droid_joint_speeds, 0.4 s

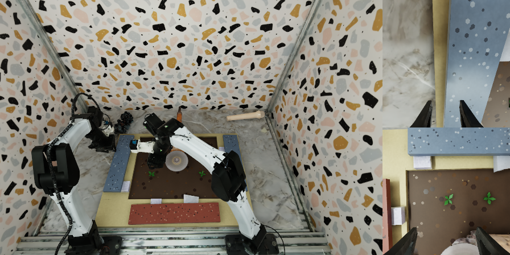R joints 47 124 120 -66 -17 -37, 299 93 169, 0 43 -90, 100 -4 -2, 73. L joints 5 114 92 -63 8 4, 399 319 94, 9 -13 -99, 1 -99 13, 34. Camera -125 -61 897, 64 -2 -77, -2 -100 1

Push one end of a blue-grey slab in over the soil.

[-0.20, 0.03, 0.16, -0.35, 0.11, -0.25, 0.21, 0.13, 0.04, 0.00, 0.07, 0.14, 0.09, 0.92]
